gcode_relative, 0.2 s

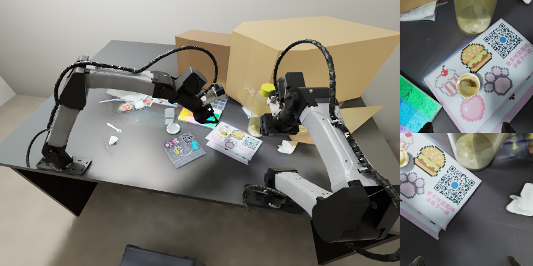R 167 -361 164, 41 10 -91, 23 -97 0, 63. L 243 -153 129, 28 -65 -71, -92 -40 0, 55. Camera -326 -203 672, 65 12 -75, 18 -98 0

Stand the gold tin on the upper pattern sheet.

T1 G91 G1 X0.0 Y0.0 Z0.0 A0.0 B0.0 C0.0 S62.6
T2 G91 G1 X0.3 Y0.0 Z0.7 A0.0 B0.0 C0.0 S56.4
